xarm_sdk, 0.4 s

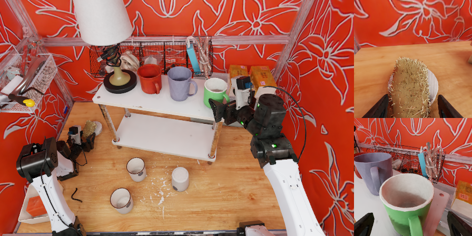R 356 -209 415, 89 45 -13, 45 -89 1, 93. L 489 408 33, 97 -20 -15, -20 -98 0, 65. Camera -126 -55 882, 64 0 -76, -1 -100 -1
right.set_servo_cartesian([356.2, -209.5, 415.5, 175.6, -82.8, 31.1])
right.set_gripper_position(844)
left.set_servo_cartesian([489.3, 407.6, 33.4, 178.9, -81.4, -10.6])
left.set_gripper_position(590)

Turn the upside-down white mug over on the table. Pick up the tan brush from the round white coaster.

right.set_servo_cartesian([301.0, -226.7, 412.4, 143.3, -75.4, 62.9])
right.set_gripper_position(841)
left.set_servo_cartesian([491.4, 408.6, 34.9, 179.4, -81.9, -11.0])
left.set_gripper_position(596)
